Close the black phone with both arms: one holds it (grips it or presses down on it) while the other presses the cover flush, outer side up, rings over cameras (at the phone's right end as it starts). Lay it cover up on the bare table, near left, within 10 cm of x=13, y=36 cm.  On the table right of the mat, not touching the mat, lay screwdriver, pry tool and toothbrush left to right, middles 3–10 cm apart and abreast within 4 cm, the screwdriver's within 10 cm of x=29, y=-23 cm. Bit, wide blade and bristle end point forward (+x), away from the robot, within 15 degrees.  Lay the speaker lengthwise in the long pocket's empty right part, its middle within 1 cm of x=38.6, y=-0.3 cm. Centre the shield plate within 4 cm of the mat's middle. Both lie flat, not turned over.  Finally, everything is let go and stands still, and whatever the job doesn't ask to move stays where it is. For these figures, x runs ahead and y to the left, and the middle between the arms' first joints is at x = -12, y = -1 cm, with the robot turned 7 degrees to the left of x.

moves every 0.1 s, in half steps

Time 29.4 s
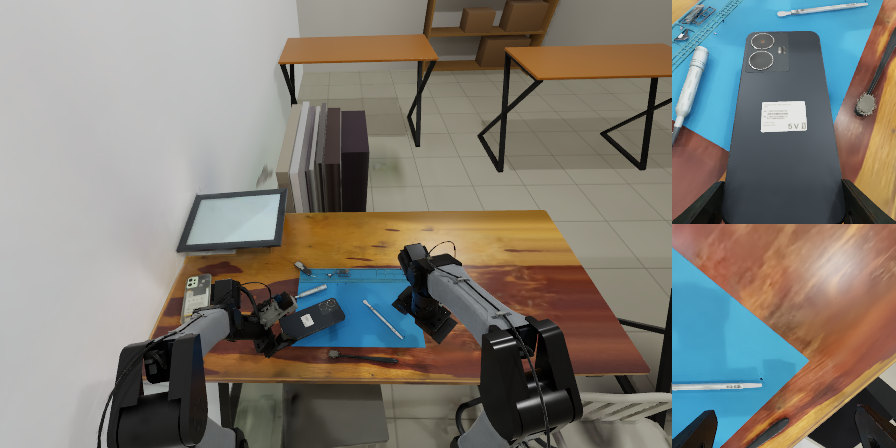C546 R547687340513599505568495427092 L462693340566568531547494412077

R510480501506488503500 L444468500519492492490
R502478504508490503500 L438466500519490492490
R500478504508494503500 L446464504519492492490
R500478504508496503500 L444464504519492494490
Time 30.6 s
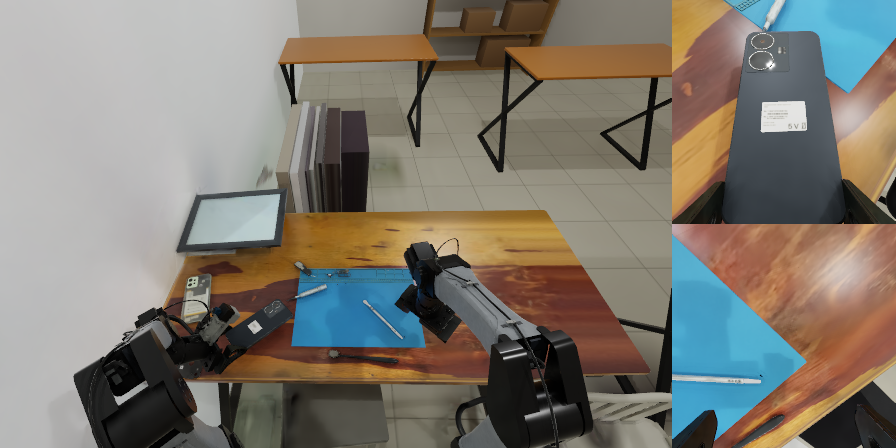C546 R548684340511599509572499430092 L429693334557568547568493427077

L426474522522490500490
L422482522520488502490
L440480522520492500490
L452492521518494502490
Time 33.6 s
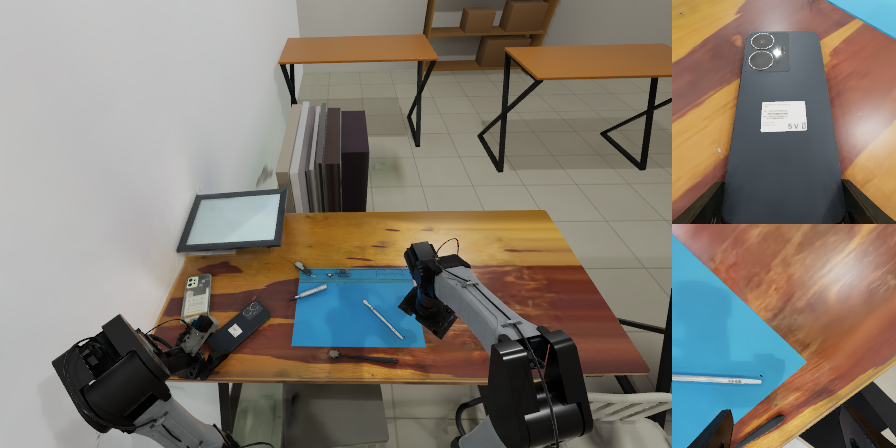C546 R548684340511599509572499430062 L415704336552563558574500433077

R471504513496470498460
R458504520496456498475
R445500528498446500487
R443496532498442500500
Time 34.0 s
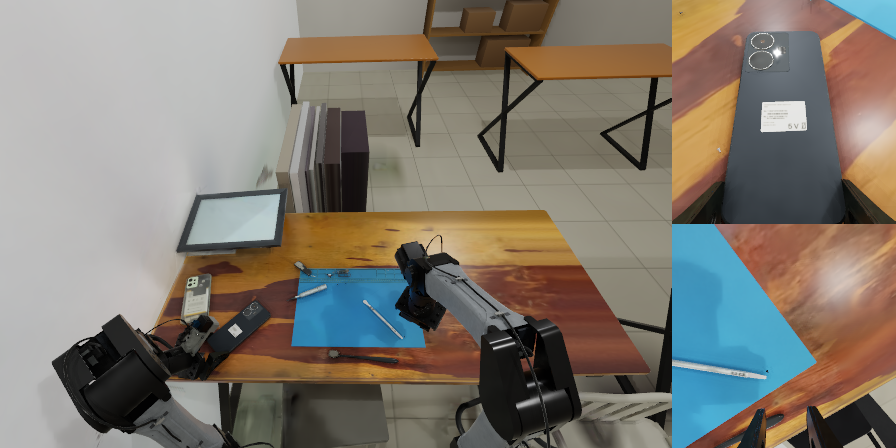C546 R543686341510599508583496444028 L415704336552563558574500433077

R443496532498442500500
R441496530498440500500
R441496528498440500500
R439496529498440498500
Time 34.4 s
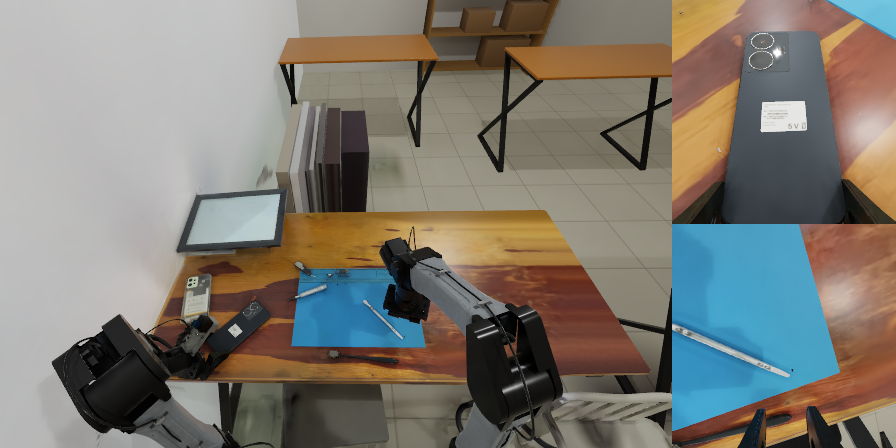C546 R535687345509599509595494469028 L415704336552563558574500433077

R441498528498440498500
R440500526498440498500
R442498524496440498500
R440498524496438496500
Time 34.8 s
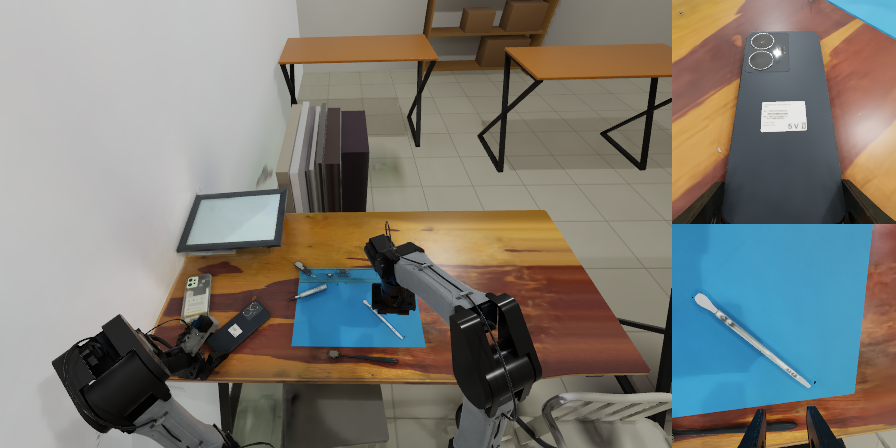C546 R527687349508599510600492496028 L415704336552563558574500433077

R440498522496438496500
R440500520496438496500
R442500520498438496500
R442500520498438496500
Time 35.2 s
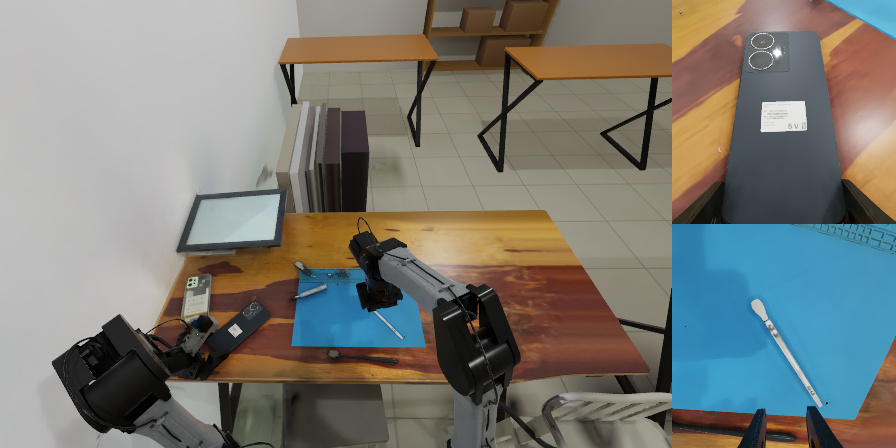C546 R519688353507599511597491524028 L415704336552563558574500433077

R442500520498440496500
R442500520497440494500
R444502518497438494500
R444502518497438494500
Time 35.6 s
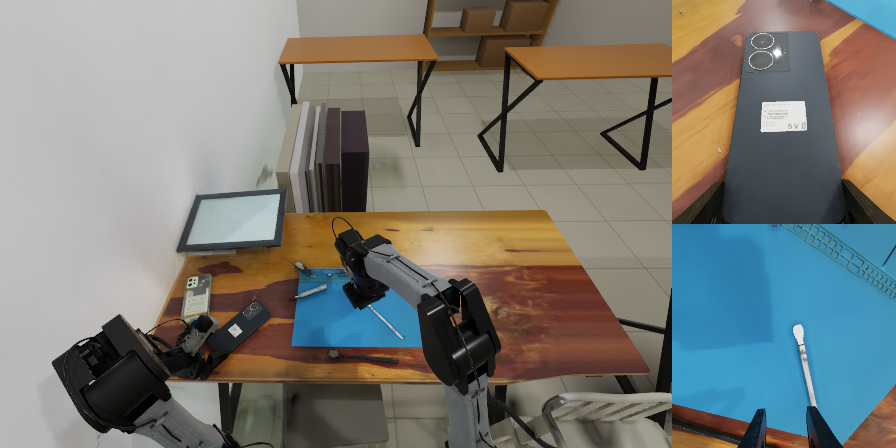C546 R511689356506599513586489549028 L415704336552563558574500433077

R444502518499438494500
R442502520499438494500
R442502518499438494500
R444502518499438492500
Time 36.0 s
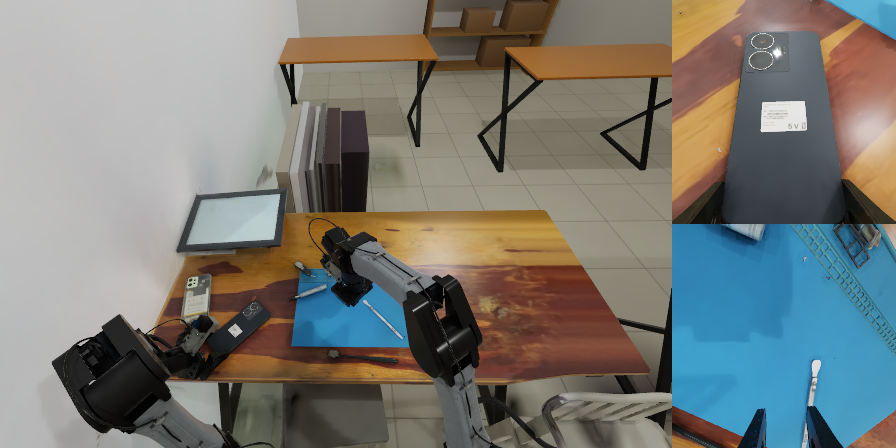C546 R503690359504599514569487571028 L415704336552563558574500433077

R444504518499438492500
R444504518501438494500
R444504518501440494500
R445504516501440494500
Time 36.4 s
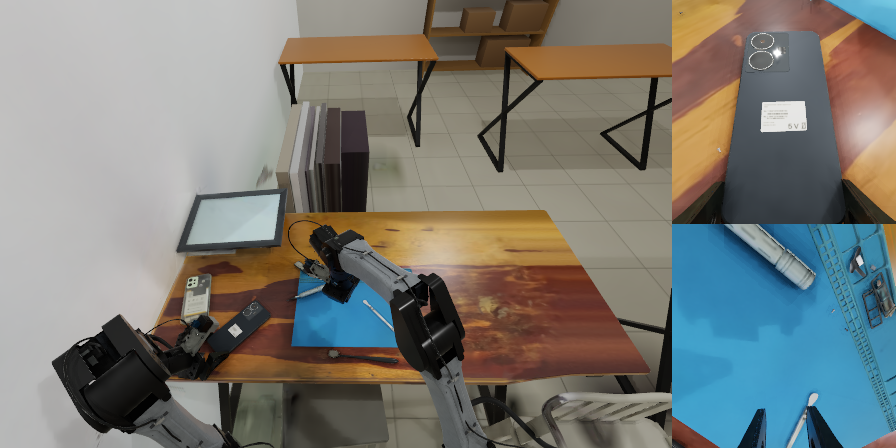C546 R496691363502599516547485587028 L415704336552563558574500433077

R443504516501438494500
R443504514501438494500
R441506514501438494500
R441506514503438494500
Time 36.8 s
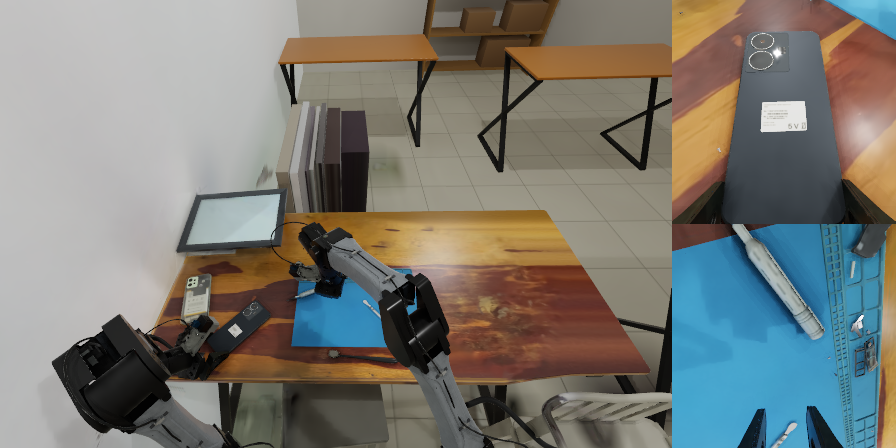C546 R489691367500598519521481596028 L415704336552563558574500433077

R441508514503438494500
R441508512501438494500
R441508512501438494500
R445508510502440496500
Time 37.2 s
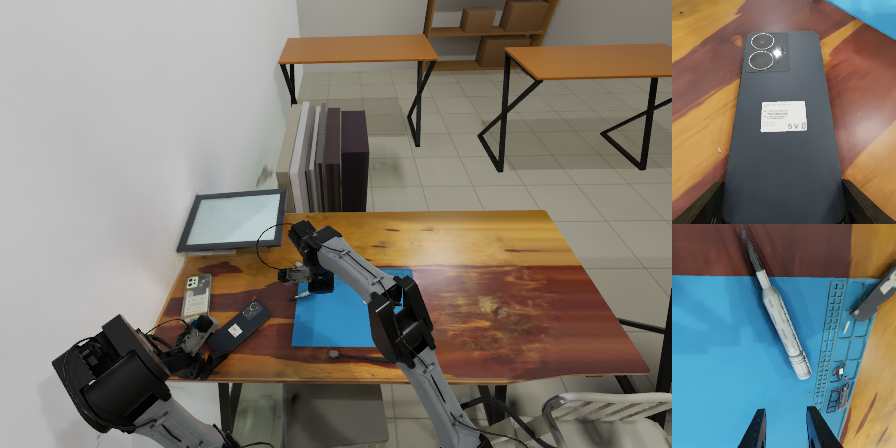C546 R482692371497598521494478597028 L415704336552563558574500433077

R454506503500452498500
R458506498500458498500
R459506496498462500500
R459508494498466500500
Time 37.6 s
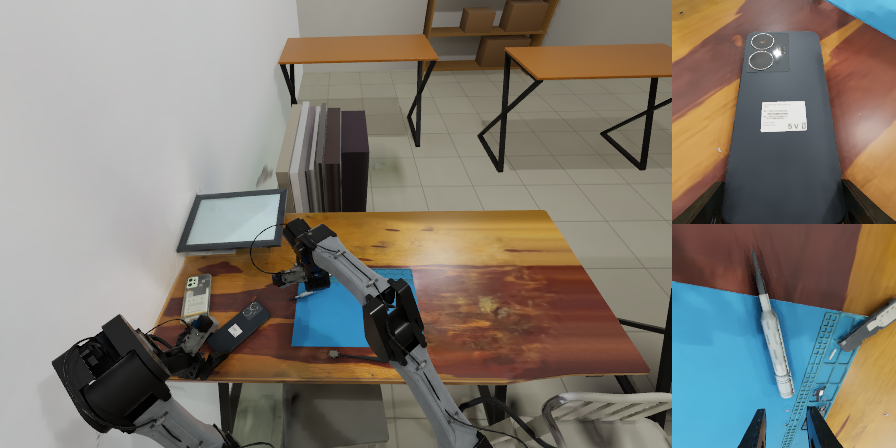C546 R478693373495597523477477594028 L415704336552563558574500433077

R465508492496472500500
R467508491498474500500
R467508491498474502500
R473512489496478502500
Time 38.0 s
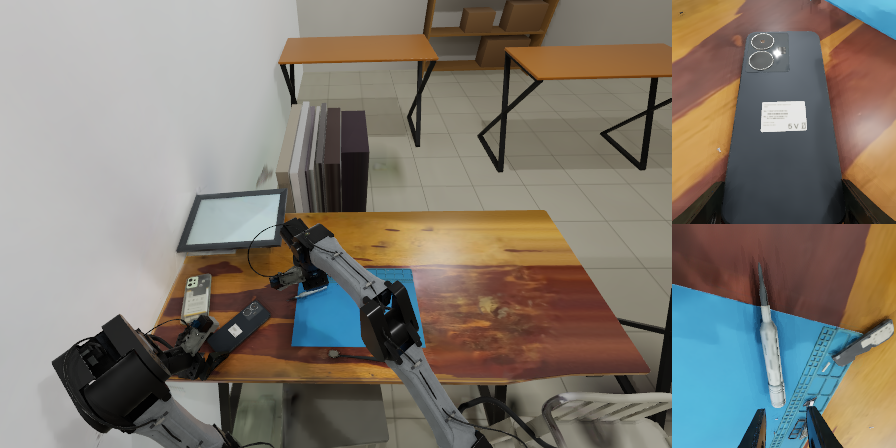C546 R476693374493597522468477592028 L415704336552563558574500433077

R476518486496484500500
R478516486496488502500
R478514486496490502500
R482516484494492501500
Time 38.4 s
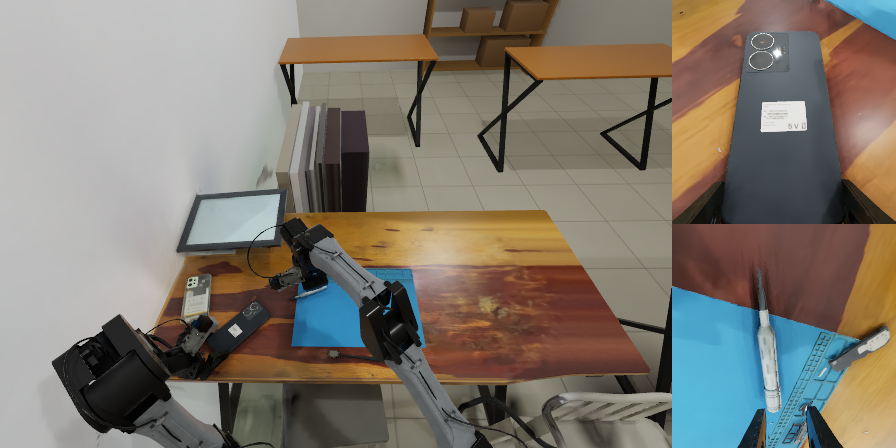C546 R476693375492597523465476591028 L415704336552563558574500433077

R484516482494492501500
R484516484494492501500
R484516482494492501500
R486514483494494501500
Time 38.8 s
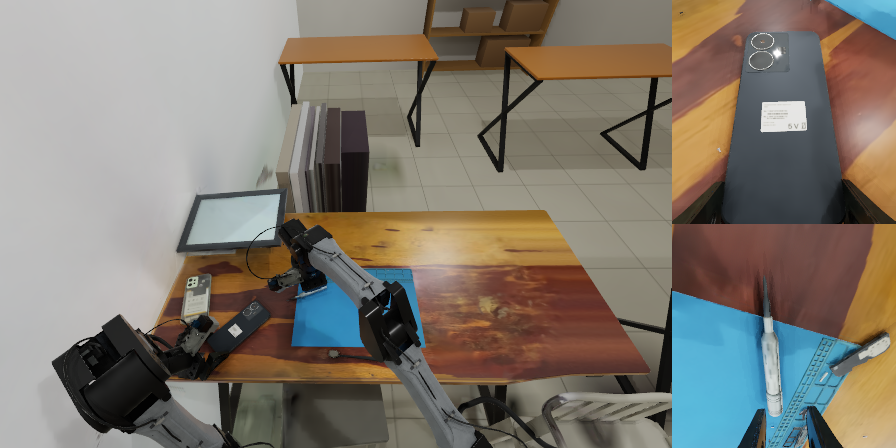C546 R474694373491597522464476590028 L415704336552563558574500433077

R491514489494496499500
R497512494
hold
R498486504
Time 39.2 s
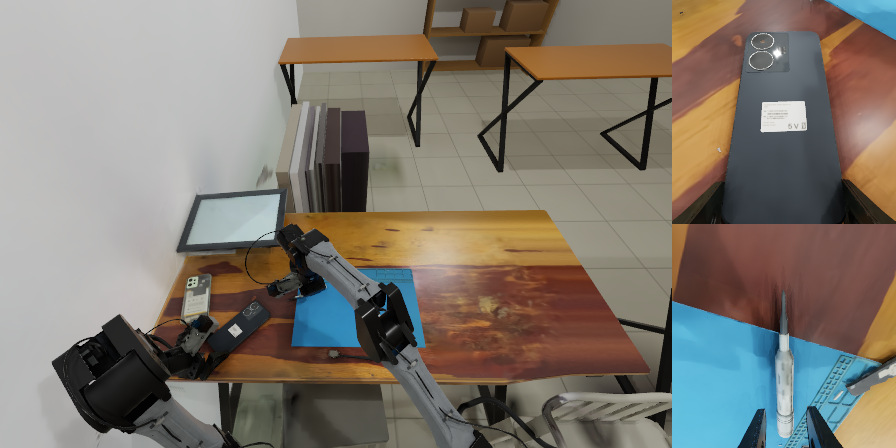C546 R473698372492598519462480590028 L415704336552563558574500433077

R499480506
R498482504
R500484504
R500490504
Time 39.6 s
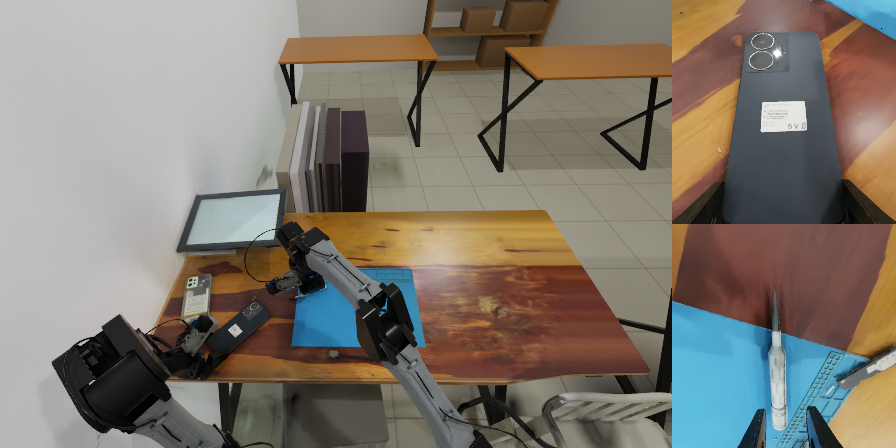C546 R473696373491598520462478590028 L415704336552563558574500433077

R502496502
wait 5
R500504502
R500512502500502500500
R502520500
R502526500
R504532498
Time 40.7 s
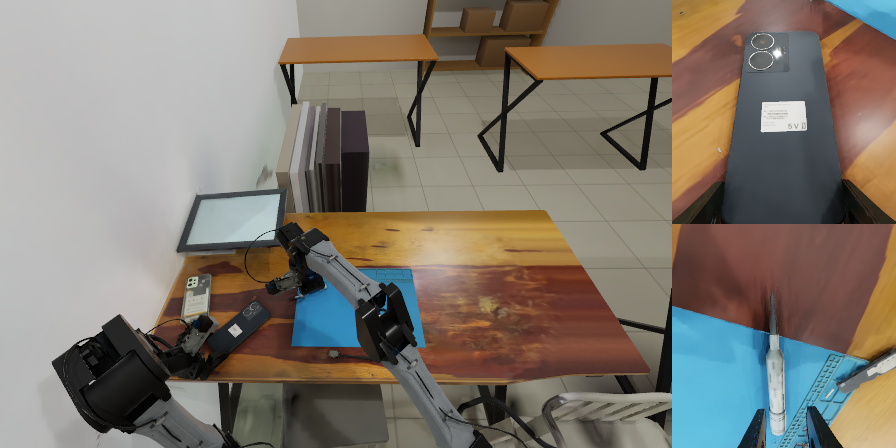C546 R473697373491598520462478590028 L415704336552563558574500433077

R506532495
R506528495
R506524495
R504516498
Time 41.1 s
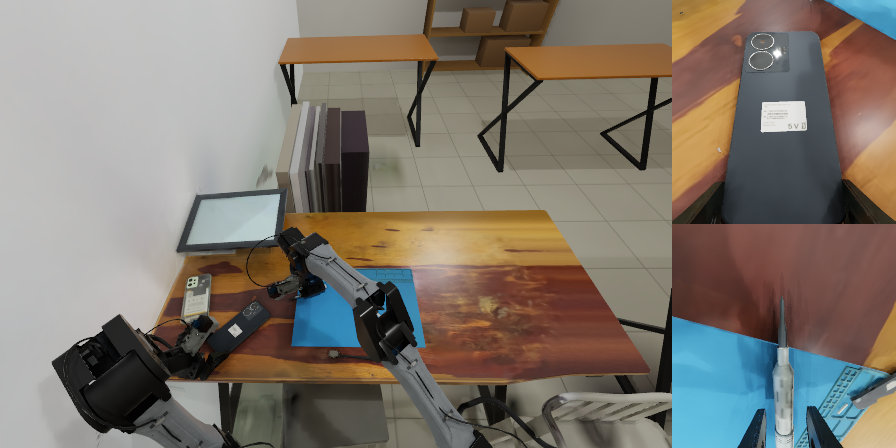C546 R473702373492598519462479590028 L415704336552563558574500433077

R504512498
R506510495
R502506498
hold
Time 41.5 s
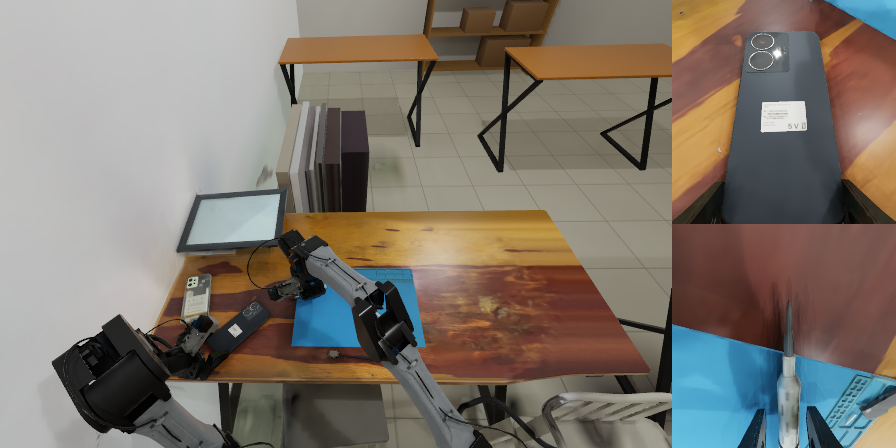C546 R473704372492598519462480590028 L415704336552563558574500433077

hold
hold
hold
R504498498
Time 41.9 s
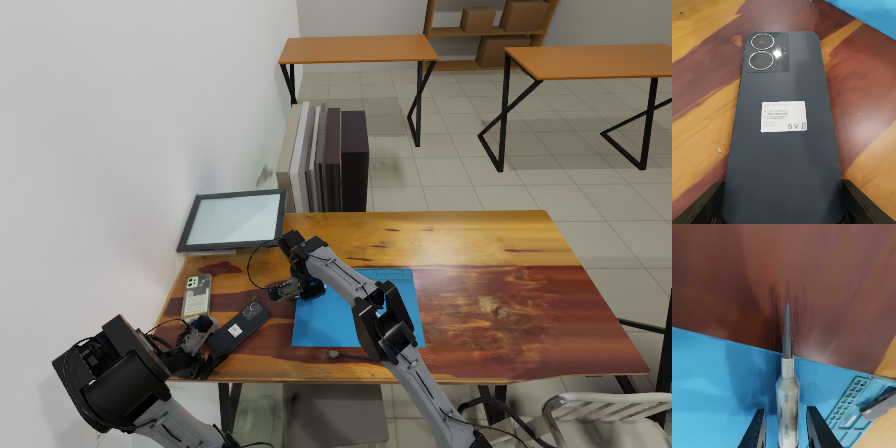C546 R473704373492598519462479590028 L415704336552563558574500433077

R504498498
R504498498
hold
hold
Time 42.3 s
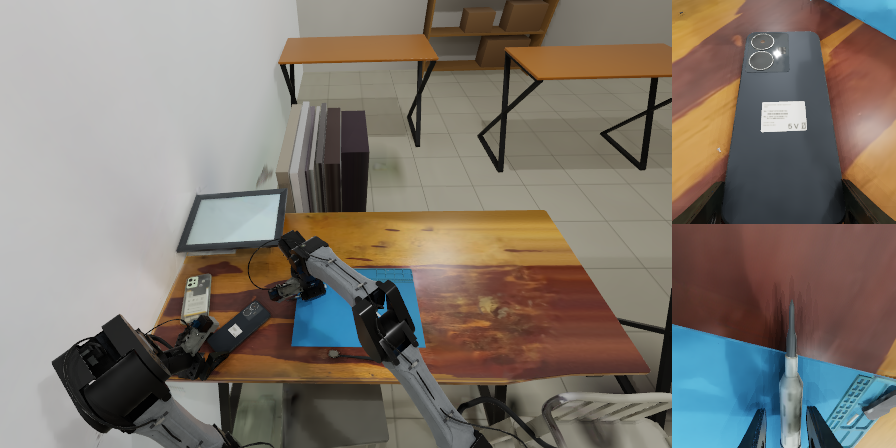C546 R473704372492598519462479590028 L415704336552563558574500433077

hold
R500498502500502500472 L500500502500500500515
R500498502500502500472 L500500502500500500515
R500498502502502500489 L500500500500500500513
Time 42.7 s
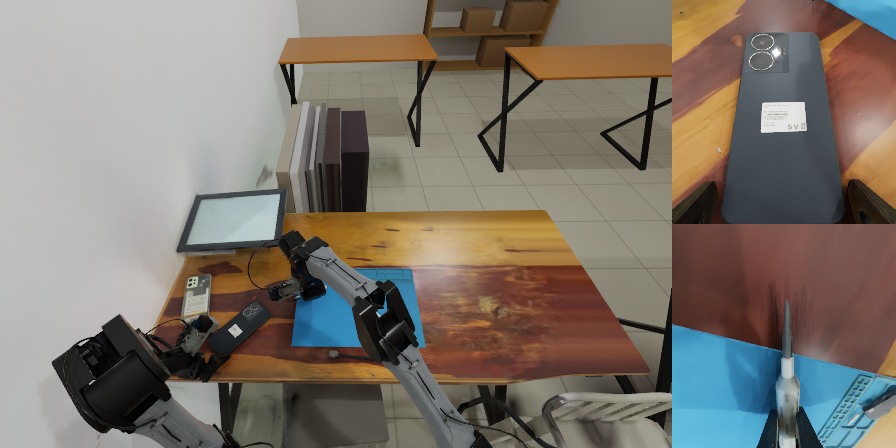C546 R473704372492598519463479590012 L415704336552563558574500433090

R500498502502500500489
R500498502500500500489
hold
R495470509504500504490 L489478509502502504500
R490442515509500505490 L478454518505502508500
R488418517511500507490 L476430521507500509500
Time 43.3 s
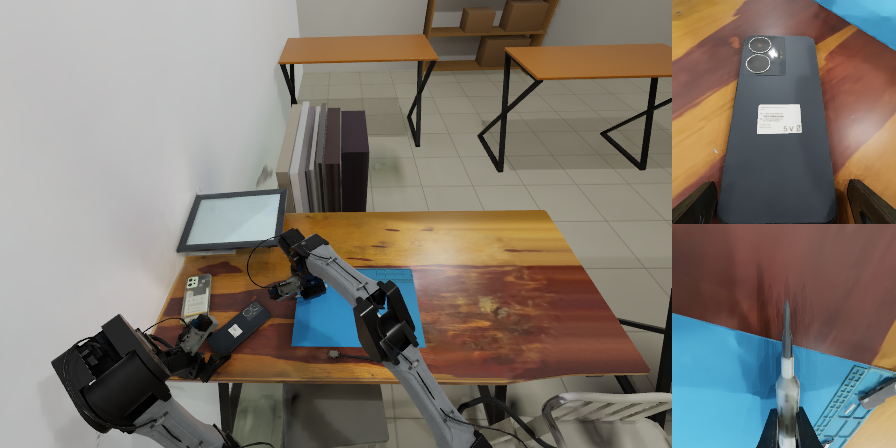C546 R473700372492598519463479590012 L415702335554562557574497433090

R488412517513500509490 L474412523509500513500
R507430507507508505490 L491410525505494514500
R524442498502516502490 L503416530501488512500
R546454497502530500490 L524444542493474509500
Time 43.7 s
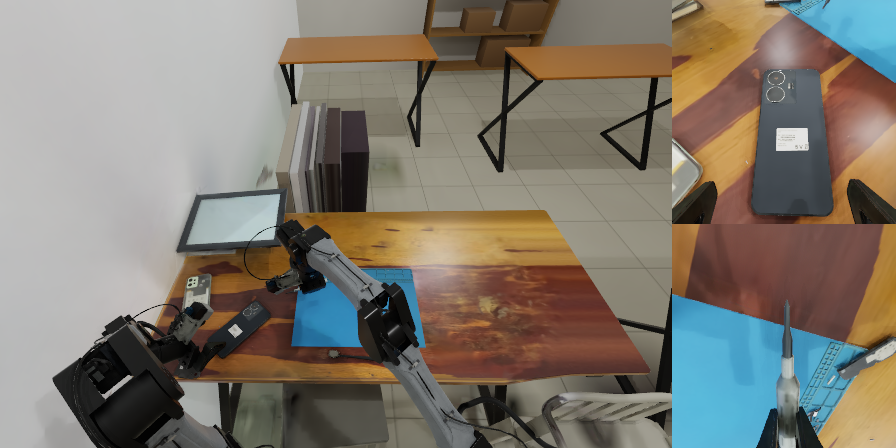C546 R474692371492598519466479592012 L415689339548563561576504436090

R562462496502542500490 L541472550485462508500
R580478494500552500490 L555502545474452499500
R586492495500556500490 L556516536465442494500
R586498493500558498490 L544518540463438496500
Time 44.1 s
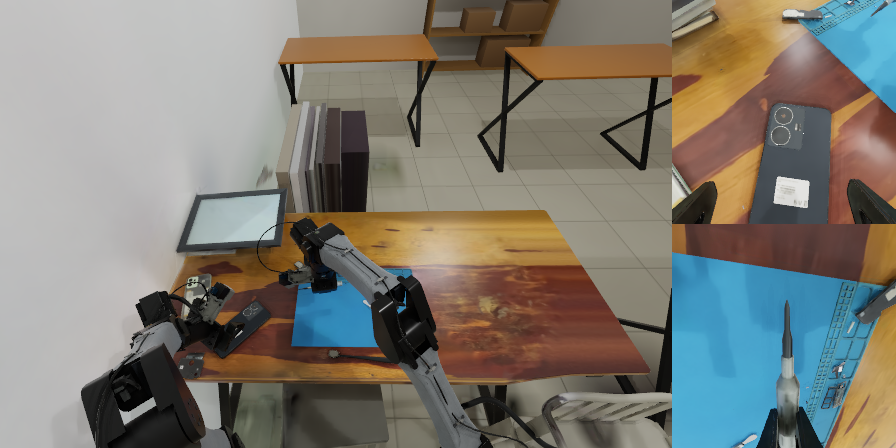C546 R486690368498598519489481598012 L425687348536568564585504448090

R582494493502556500490 L535512545466434500500
R578488496506556501490 L525506550470432503500
R578484496506556501490 L520502552474432505500
R580484496506558501490 L515494563479432508500
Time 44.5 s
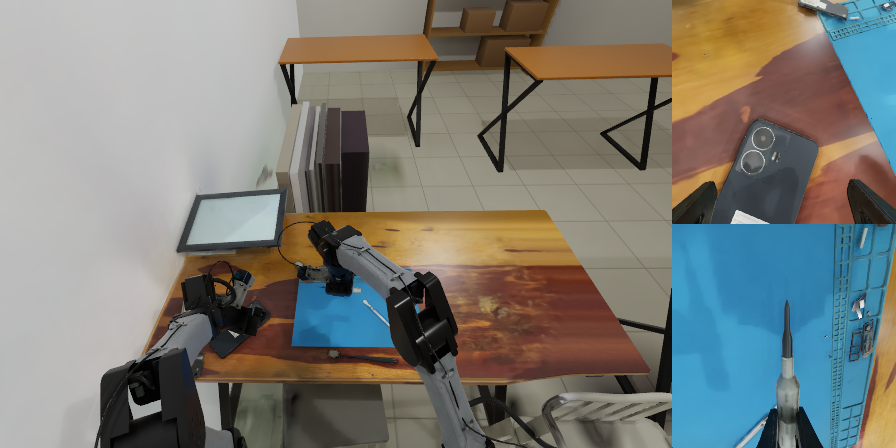C546 R498690366504598518517482597012 L436691354522579557595496470090

R578488496506558501490 L510486575483432510500
R580490496504558500490 L512484579483432510500
R580492496504558500490 L514486573483434508500
R580492494506556499490 L516484575487434507500
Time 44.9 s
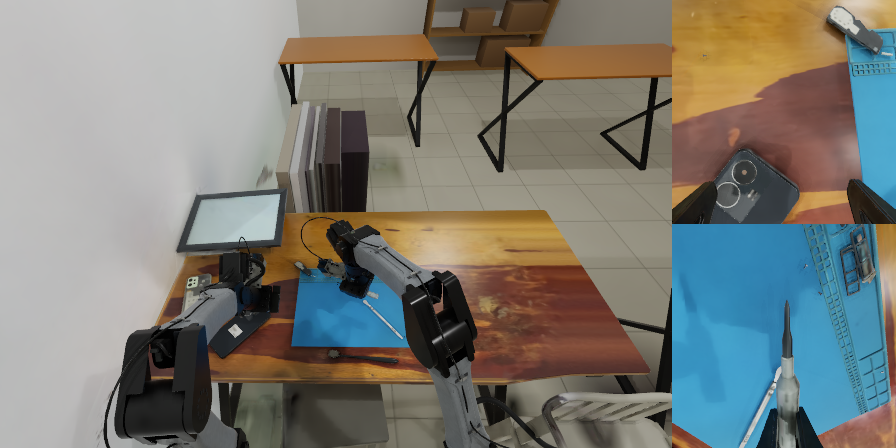C546 R511690364510598516544482588012 L443691364507587549600495496090

R580492492506556499490 L518482577489436509500
R578490494506556499490 L522480578491436507500
R578490496506556499490 L524480580493438507500
R580492494506556499490 L526478580494438505500
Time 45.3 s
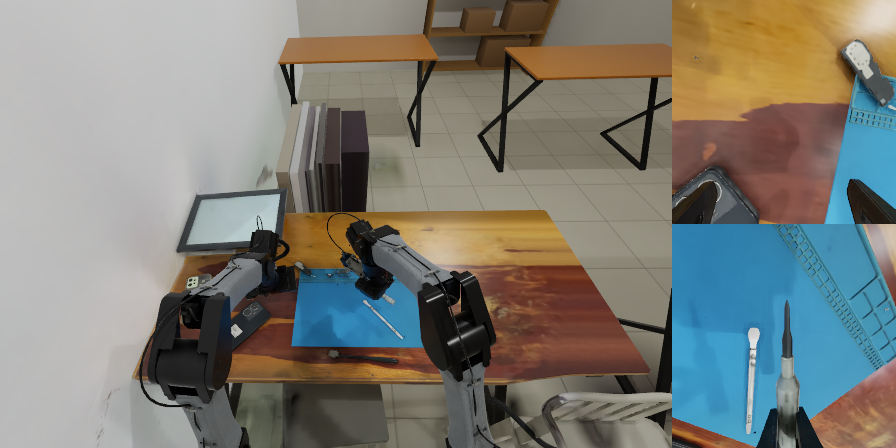C546 R523689363514598513567481572012 L450692374495593537597497523090

R582494491504556500490 L530478579494440505500
R582494491504556500490 L532480579496440502500
R581494490504556498490 L534482579498442500500
R581494486504556498490 L536484579498444500500
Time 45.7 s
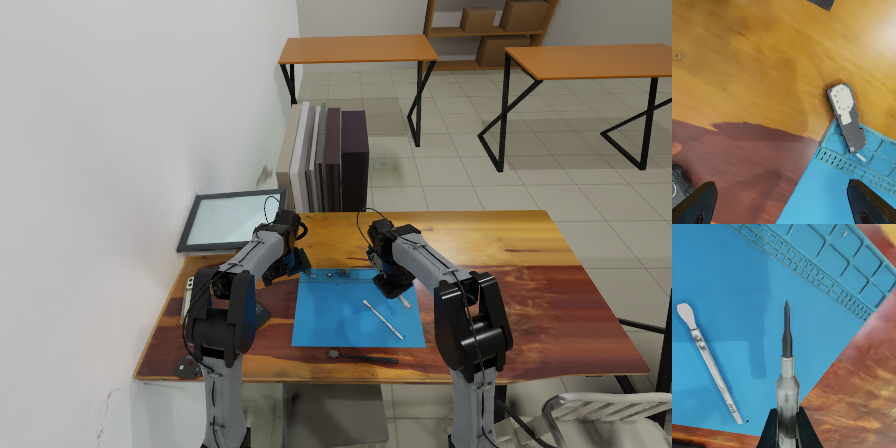C546 R535689362517598509585481549012 L457691383488596525588499548090

R579494486504554498490 L540484578498444498500
R581494486502554498490 L540490574500448498500
R581494484502554498490 L539498570502452498500
R581496484502554498490 L530510555506462499500
